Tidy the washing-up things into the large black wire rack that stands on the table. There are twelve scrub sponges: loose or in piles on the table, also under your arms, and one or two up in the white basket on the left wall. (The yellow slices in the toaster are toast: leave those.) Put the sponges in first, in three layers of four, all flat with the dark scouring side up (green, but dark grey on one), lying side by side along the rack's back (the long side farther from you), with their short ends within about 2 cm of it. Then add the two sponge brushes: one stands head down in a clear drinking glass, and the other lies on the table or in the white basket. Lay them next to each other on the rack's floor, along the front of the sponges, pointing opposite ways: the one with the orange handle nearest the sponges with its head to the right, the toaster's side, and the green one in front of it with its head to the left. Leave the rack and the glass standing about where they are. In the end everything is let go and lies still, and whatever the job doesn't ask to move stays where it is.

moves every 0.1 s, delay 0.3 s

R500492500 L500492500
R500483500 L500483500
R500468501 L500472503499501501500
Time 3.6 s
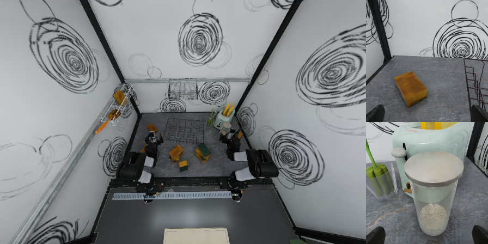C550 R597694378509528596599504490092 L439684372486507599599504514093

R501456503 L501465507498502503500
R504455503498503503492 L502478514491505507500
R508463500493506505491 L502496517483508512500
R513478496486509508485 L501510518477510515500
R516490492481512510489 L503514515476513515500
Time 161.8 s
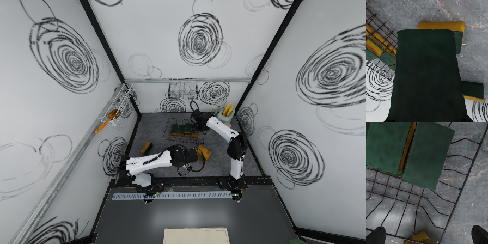C550 R534682376500595530597494522091 L489673323489583555432535435054

R501483462496483501500 L508492514502478475490
R502485461495483501500 L509493515502478475490
R501485462495483501500 L509494515502478476490
R502487462495482502500 L510497516502478476490
R503488462495482502500 L510498517502478476490
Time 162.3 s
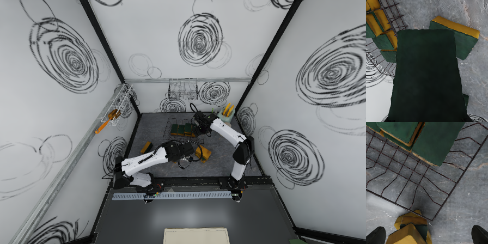C550 R536677365496597526591493540091 L487670328493584554462548421054

R504489462495482502500 L511497518503478476490
R503489462496482502500 L512496520503478475490
R503491461495482502500 L513496521504478475490
R503492461495482502500 L512496523504478475490
R503493462495482502500 L513496524504478475490
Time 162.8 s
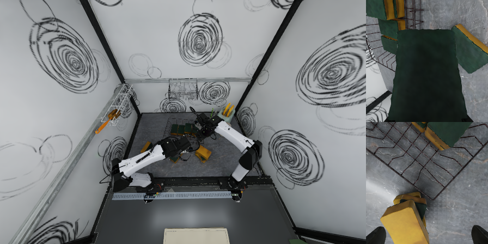C550 R539674354493597521581493558091 L486669335497583556499556417054

R504494462495482502500 L514495526504478474490
R504496463495482502500 L515496527505479474490
R504498463495483502500 L516497529505479474490
R500506469495485503500 L517499531505479474490
R496513476496487503500 L518499533505479474490
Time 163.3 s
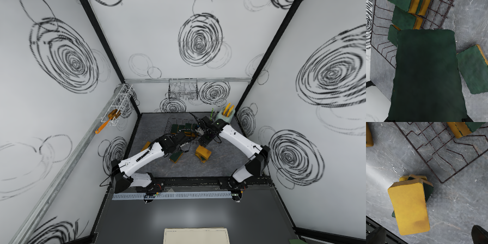C550 R542673344490598516568495573091 L485669343500580559535556424054

R491518485496491503500 L519501536505480474490
R486518493498494504500 L519502537505480474490
R486510496499496505500 L519502540506480474490
R488504496499497505500 L520501542506480473490
R490500495498498504500 L520503545506480473490
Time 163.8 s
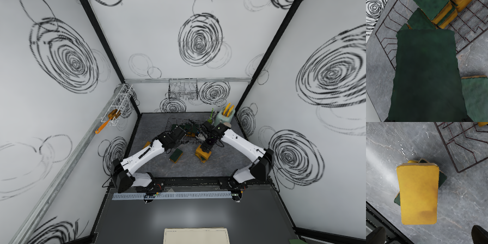C550 R543679337490599511559496581091 L486669354503577564565547440054

R492500494498498503500 L520504547507481472490
R493500493497498503500 L521506550507482472490
R493500492497498503500 L522507552508482472490
R495500493497498502500 L521504541507487478490
R497500495 L522505541507489479490
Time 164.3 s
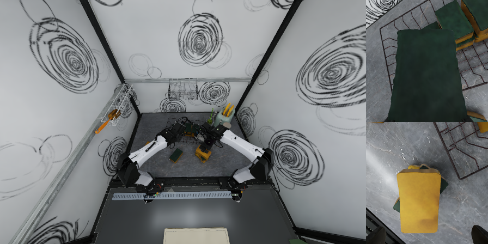C550 R542680338488599513558496582091 L488673368505573568587530462054

R499500497 L522504542508489478490
L521506545508489478490
L519509540507491482490
L519506533507494485490
L518503528507497487490
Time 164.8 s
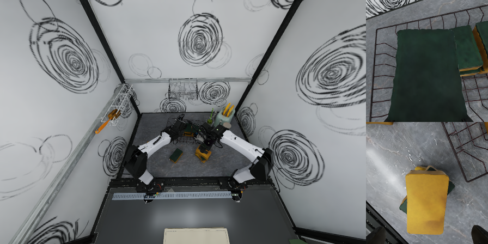C550 R540680337486598510557500582091 L490680381506570571596514478054

L516502524507498489490
L514503521506499490490
L513504518505499492490
L512507515504499493490
L511508514503499494490
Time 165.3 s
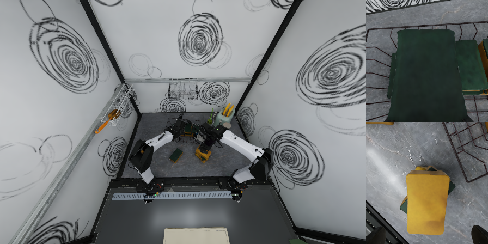C550 R540680337486598510556500583091 L492685387507568573598507483054

L510508514503499494490
L510508514503499494490
L509506512503499494490
L509504510502500494490
L509502508502500495490
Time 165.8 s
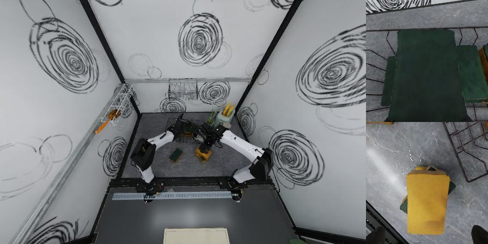C550 R540680337486599510556500583091 L493687390508566574599505485054

L509501508502500495490
L509501508503500495490
L509501508503500495490
L508501507502500496490
L506500504501500497490
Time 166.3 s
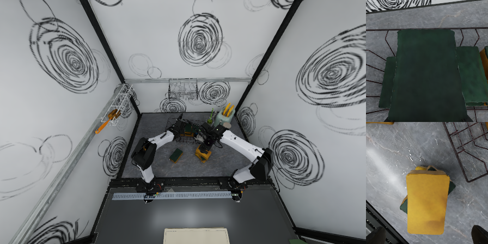C550 R540680337486599510556500583091 L494688391509566575599503485054

L504499503
L502497502
L501497501
L501497501
L500498501
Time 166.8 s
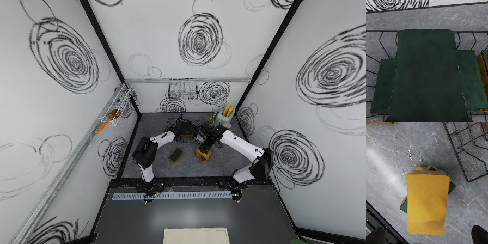C550 R540680337486599510556500583091 L495689392511565575599500486054

L500498501
hold
L500498500
L500498500
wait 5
L498506502
L496512504501500501490
R498509501500503500500 L495522506
R497517501500505500500 L494532506
R495530502500505500500 L495539503
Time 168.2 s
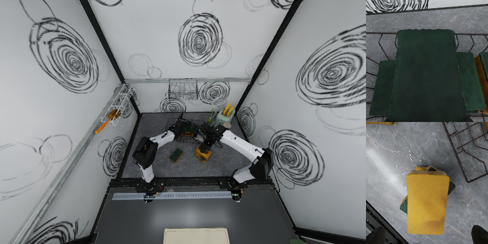C550 R540680337486598510556500583091 L496689393511564576599499486054

R495541503499506500500 L497538501
R494541505500505500500 L499529501
R493536507501504501500 L499522501
R492527507503503502500 L499517501
R493523507503502502500 L499516500
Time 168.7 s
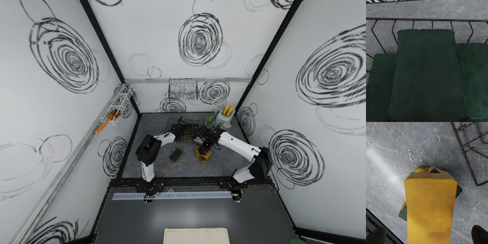C550 R539688336488599508558501581091 L494699394510565575599500487054

R495519505502502502500 L498515499
R497517504 L497515498
R499514502 L497513498
R500511501 L497513497
R501509500500502500460 L497511497500501502514
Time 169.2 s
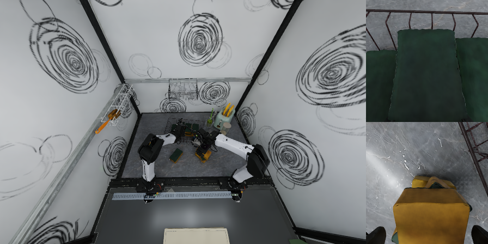C550 R537697338487599510559500581091 L495703395511564576599499487054

R501509499499502500460 L496509497500501502513
R502510499499502500460 L496508497500501502511
R502510498499502499465 L496508496
R503509498499502499467 L496500495
R503507498499502500467 L495492494
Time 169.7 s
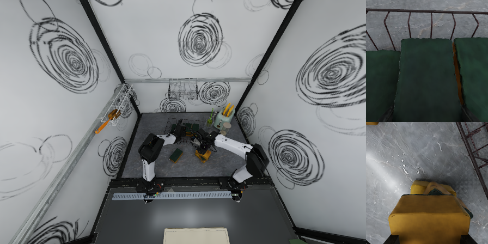C550 R536698339486598511559500581052 L495704396512563577599499486065

R503498498499502500467 L495478492
R503490498 L495462491
R503475498 L497453495501501494505
R502461499 L498454499501500486505
R496456503500506504490 L496468499499500481511
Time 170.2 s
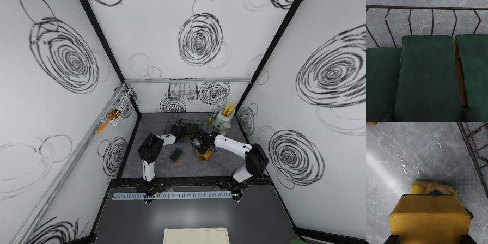C550 R536698339486598511559500581052 L494702394511565576599500486065

R492457505500509508490 L495480499497500478508
R495471503499509507490 L499487497497501482500
R489481506498512511490 L501486495498502480508
R481486511497514515490 L502483495499502477508
R473486520498517520490 L500479495499502474510
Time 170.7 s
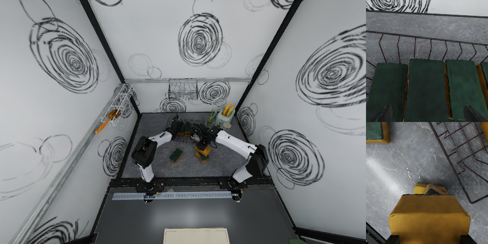C550 R533685341482597514561500579052 L493690396520561577598483487077

R466484527499518523490 L499474496500502472506
R463486531498518525490 L500471495501503471505
R461486532498518526490 L501471494501505471500
R461484533497517527490 L501470492500506471500
R461482534497516528490 L501469490500507471500
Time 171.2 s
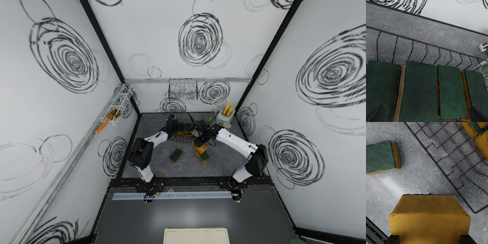C550 R525680347467593516573514567052 L491685396537555575589455489090

R461479535497515529490 L501467487500508471500
R462478535497515530490 L500465484500509471500
R463476535497513530490 L499464482500510471500
R464474535497512531490 L498464479500512472500
R467473535496511531490 L498464475500513473500
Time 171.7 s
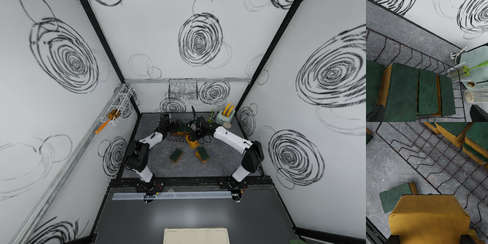C550 R513677357447582520577538551052 L488677395556542572569428489091

R468471534496510531490 L497464472500515473500
R471469532495508531490 L496463467500517474500
R473469531495506532490 L495463463499518475500
R476467529494504532490 L494465458499520477500
R478466528494503532490 L494466453498522479500
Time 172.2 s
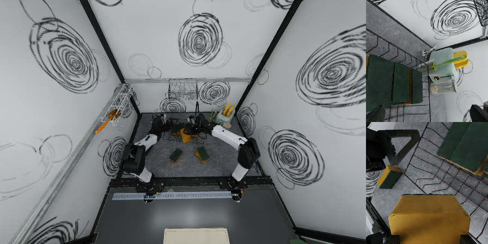C550 R504672367429566524569561538052 L485668390571526565544411487091

R482466524494501531490 L493470448497524482500
R485466521494499530490 L494474447497525485500
R490471515496498524490 L497481455498521489500
R493473512496496523490 L511487468499518493500
R495474509497495522490 L521491478499514495500
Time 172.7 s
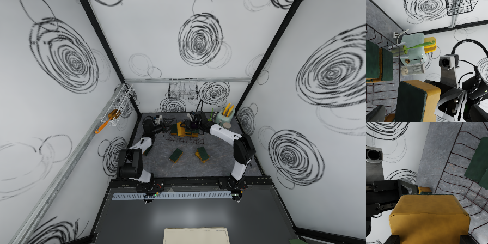C550 R496664378411540524545586525052 L479657377588506548513402487091

R497477509497495520490 L524493485499512497500
R500478507496494520490 L518495489500508498500
R502479505496492519490 L509498494500505499500
R504480503496492518490 L504498496501503499500
R504485501498494514490 L503498496502503499500
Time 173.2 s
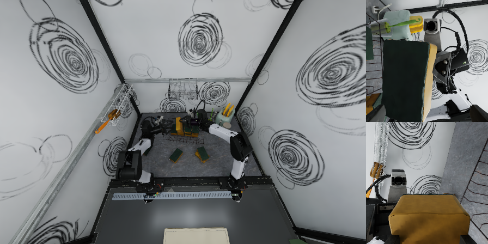C550 R493658382404522519526594520052 L483653371594500535505401488091

R505486499499493512490 L503498496502502500500
R507487497499492511490 L503499496
R509489498499491511490 L502499497
R511490498498491511490 L502499497
R509491498499493509490 L502499497
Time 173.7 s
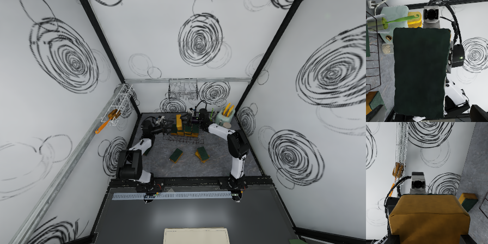C550 R494653384401507512509598515052 L484653370594500533504401489091

R506492497501495507490 L502499498
R505493496502497505490
R504496498502498503490
R504499499502499502490
R504500500
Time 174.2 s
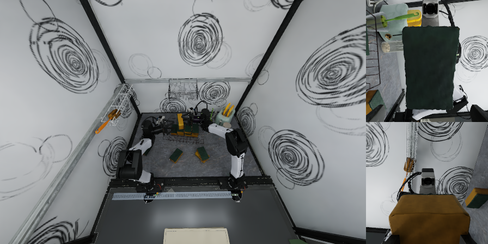C550 R495650384400498504499599511052 L484653370595500532503401489091

R504501500
R503502501
R502503501
hold
hold
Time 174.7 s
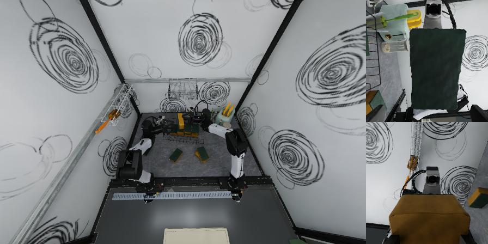C550 R496649383400496503496599513052 L484653370595500531504401488091

hold
hold
hold
hold
L507498500
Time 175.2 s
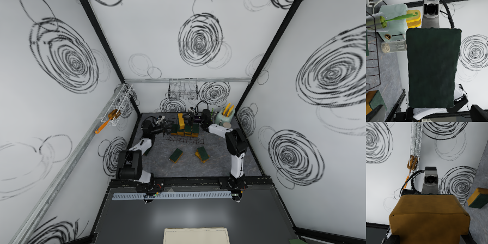C550 R496649384400496503496599513052 L484652370595500531504401487091

L515495501
L521494503
L521494507500498500500
L518495511500497500500
L515497513500496500500
L509500513499496500500
L507503513498497500500
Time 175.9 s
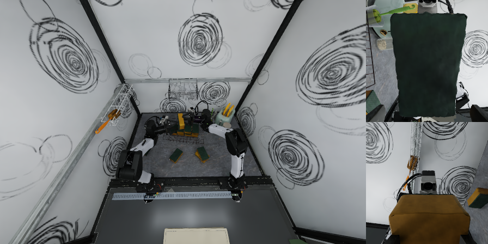C550 R496649384400496503496599513052 L492651368596499528503401486091

L507505514497497500500
L507505513497498500500
L507504512
L507504512
L506504511
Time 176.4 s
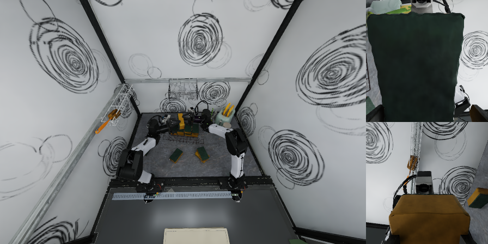C550 R496650384400496503496599513052 L496650369595499530503401485091

L505504510
L503504510
L502504510498498500460
L502504509498498500460
L502504509498499500460
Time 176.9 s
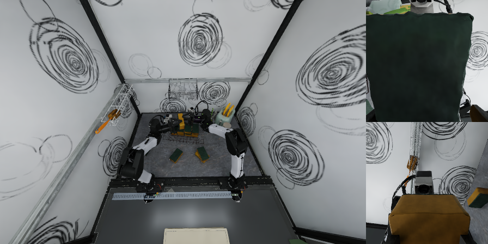C550 R496650384400496503496599513052 L498650370595499530503401485091

L503498507501499500465
L502498506501499500466
R499501498 L502498506501499500466
R499501499 L501498506
L501498505
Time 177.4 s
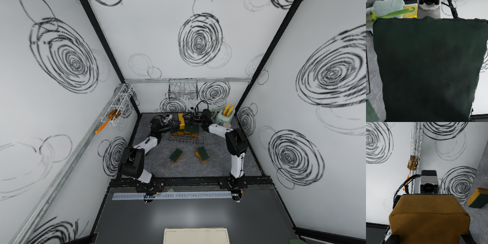C550 R497649384400496503496599513052 L499651371595500531504401487054

L501498505
R499501499 L500498504
R498501498 L500498503
R498501498 L499498503
R498501498 L499498502
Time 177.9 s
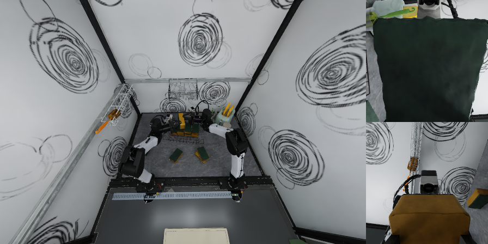C550 R498649385400496504496599513052 L500651372595500530504401487054

R498501498 L499498502
R498501498 L499498502
R498500498 L499498502
R498501498 L499498501
R498501498 L499498501
R498501498 L499498501
R498500498 L500498501
R499500498 L500498501
R499500498 L500498501
R499500497 L500498500
R499500498 L500498500
R499500497
R499500497500499500533 L499498500
R500500497500499500533 L499498500
R502500497500499500527 L499498499
R506496501 L500504495
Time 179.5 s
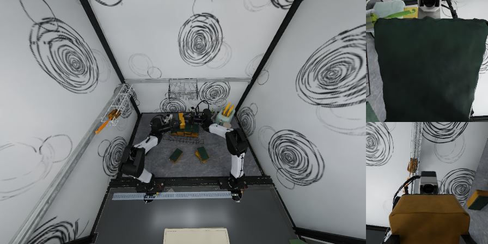C550 R498650385400496505497599513057 L499651373595500531504401487054

R517496504 L493505492498503500490
R525495505 L485505489498503500490
R533492502500503501500 L479504500498499502490
R539489500500505501500 L472500513498495504490
R525484493498510498505 L476495527498491507490
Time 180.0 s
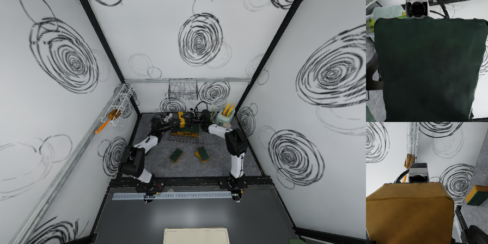C550 R496652382400498501498599511084 L499650374595499532504401486054

R506480485497514495505 L484493535497490510490
R492474482498515495500 L492504532493491510490
R488478477499517492500 L494522535487491513490
R492490480498519488500 L495536539482490515490
R499499489498520488500 L496537534482491514490
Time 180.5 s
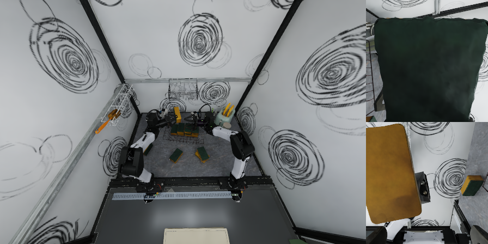C550 R500652373400505505505600504089 L492640384591501542512403478054

R505504489499519486500 L497537528483491516490
R509509487500519484500 L497538523484492518490
R511507490501517486500 L498536519485494517490
R515506487504516485500 L499540514484495518490
R519508487505516484500 L499544511483496520490
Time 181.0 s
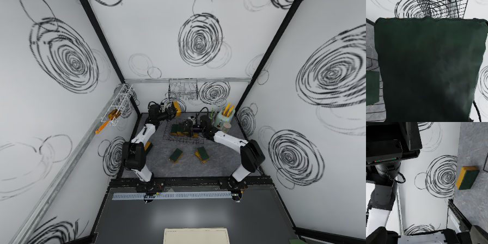C550 R494653360403521514521598499089 L489642398583517554528405486054

R520507490505515485500 L499542507484497518490
R523507489506514485500 L499543503484498519490
R526508490507513484500 L497545499483499520490
R525508493507512486500 L498542498484500518490
R528507492508511485500 L497544495484501520490
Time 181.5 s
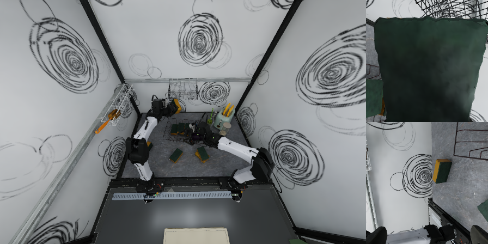C550 R496660346412542522542591498089 L489645407572535559548412494054

R531508492510511483500 L496546491483501521490
R529506495509510486500 L496543489483501519490
R532506495510510485500 L495544486483502520490
R536508496511510484500 L493545484482503521490
R532506499510509486500 L494542484483503518490
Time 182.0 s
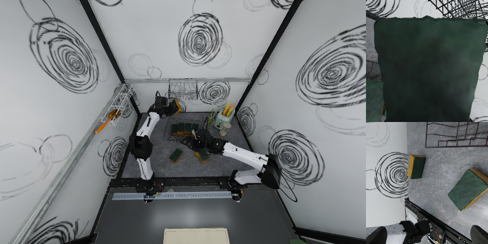C550 R504667335424559527562579502089 L488650410561553559566425500054

R535505499512508485500 L493544481483504519490
R538506500513508484500 L492545477482505521490
R533504502512507487500 L493540479483505518490
R536504502513507486500 L492541477483506519490
R539504503514507485500 L489543474482506521490
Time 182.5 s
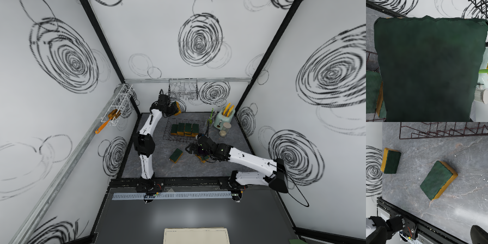C550 R515674326440573533579561509089 L486656410547570553582443503054

R532502505512507488500 L490539475483505518490
R536502506514506487500 L490540473482507519490
R539503507516505485500 L488542471481508521490
R545506505518503482500 L486544470480509524490
R547505506519503481500 L484547467478510525490
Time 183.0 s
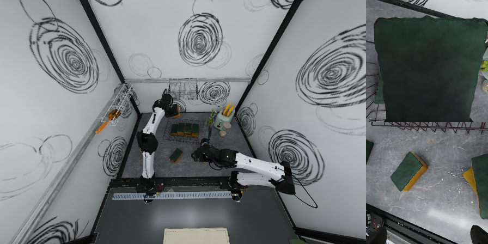C550 R526679320455580540589542518089 L484662407534582546592461500054

R546507510520503480500 L482550465477511526490
R542507513520503481500 L481550466477511525490
R532503515516504487500 L483542469479508520490
R518501519513506493500 L487540475482506514490
R506500522511507498500 L490537479484504510490
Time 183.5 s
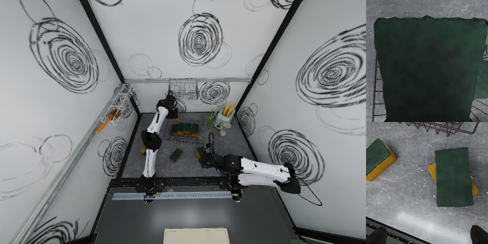C550 R540685316470582549594516530089 L482670404517592536598484493054

R500502522509507501500 L492537482486502507490
R497501522508507503500 L494538484486501506490
R495497521508507505500 L495537485487501505490
R494494521508507505500 L496531487488501504490
R495494520508507505500 L496531486488500503490
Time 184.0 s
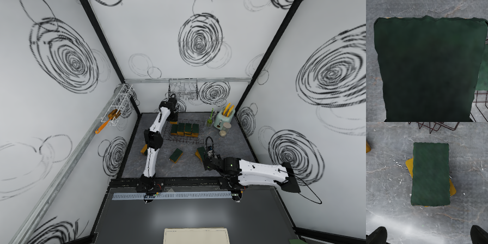C550 R547692317481582554594499534089 L478678401506596527599497487054

R496495520508507505500 L496531486488500503490
R496496520507508505500 L496532486488500503490
R497494519507508505500 L496530485488500503490
R497491518507508506500 L496528485488500503490
R498490517507508506500 L496527484488499503490
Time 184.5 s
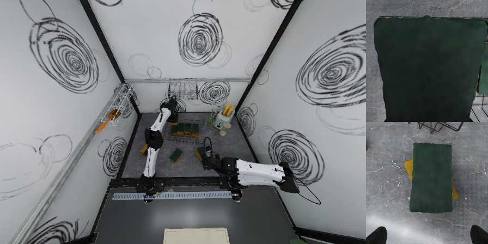C550 R546695319482581555594497535089 L479682402506596527599498486054

R498489516507508506500 L496526483488499503490
R499489516506508506500 L496525482488499503490
R499489516506508506500 L496525482488499503490
R499491513505507505500 L495523482488499503490
R498493509504505504500 L496520484489499502490
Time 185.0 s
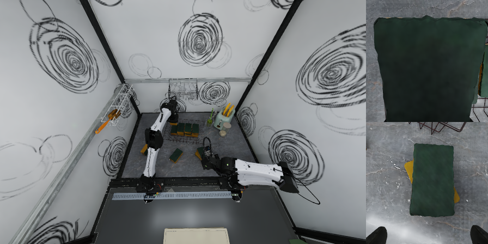C550 R545695320482581556594497535089 L479683403505596527599499485054

R499495505503504503500 L497514486491499502490
R499497503501503502500 L498508489494499501490
L500502493497499500490
L500499497
L501497500
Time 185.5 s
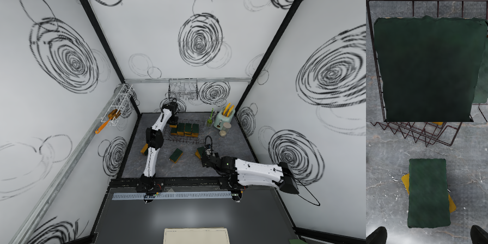C550 R545693324482577561596499529089 L477689399502598518599501485054

L501496501
L501496501
L501496501
L501497501
L501497501
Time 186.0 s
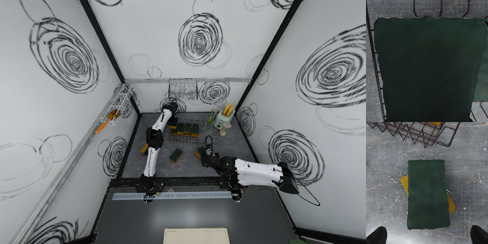C550 R545693324483577561596499528089 L477690398502599516599501486054

L501497501
L501497501
L501497501
L500497501
L500497501
L501497501
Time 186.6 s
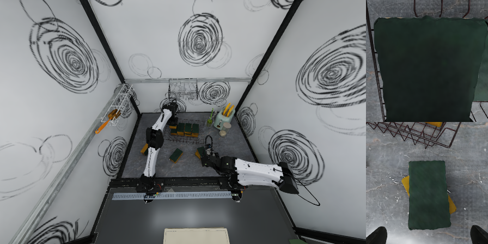C550 R544692324482577562596500528089 L477690398502599516599501487054

L501496501
L500496501
R499507505500498500500 L501504501
R498513511 L502512501
R495523518500497500500 L502524501
R492533521500495500500 L503531504
R489534520500495500500 L503530506503501499490
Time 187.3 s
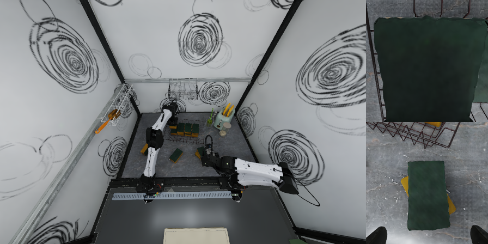C550 R545693326483577562596500527089 L477691398502599516599501487054

R485528519501494502500 L503525508504500499490
R484519516502494504500 L503516509505500498490
R486515514502495504500 L504509510505500498490
R489512510502496504500 L503505508505500498490
R491511507502496503500 L502505506503500499490
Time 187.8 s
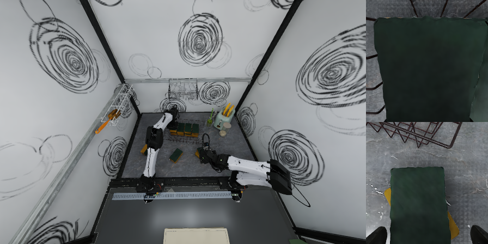C550 R544705334485579560596498527089 L477705397501599514599501486054

R494509504501497502500 L501503503
R496508502501497501500 L502501503
R498507501501498501460 L501501502501500500514
R499506500501498500460 L501501501500500500513
R500507499500498500460 L500500500500500500511
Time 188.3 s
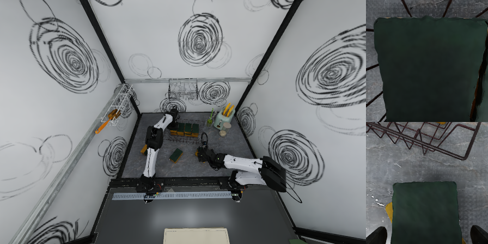C550 R541707337482577561596500529089 L477706399502598517599500486054

R501508499500498500466 L500499500
R501507498500498500467 L500491499
R502506497500498500467 L500483498
R502498496 L499468496
R502490496 L499455495
